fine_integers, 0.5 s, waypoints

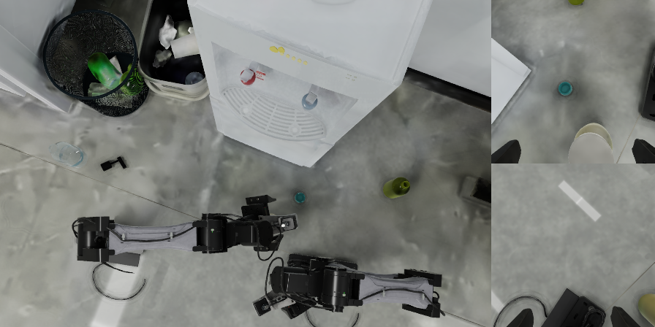R -63 -178 221, -33 38 -87, 83 56 -8, 64. L 122 -145 185, 32 -60 -73, -93 -33 -14, 91. Camera 81 -69 1447, 13 2 -99, 15 -99 0
-6287,-17833,22131,-12631,-23157,-2424,6384,12203,-14471,18524,21375,-15994,9471,9140

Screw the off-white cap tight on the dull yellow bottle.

-6284,-17844,22113,-12633,-23156,-2425,6392,9138,-9203,17959,19574,-9581,15801,9200
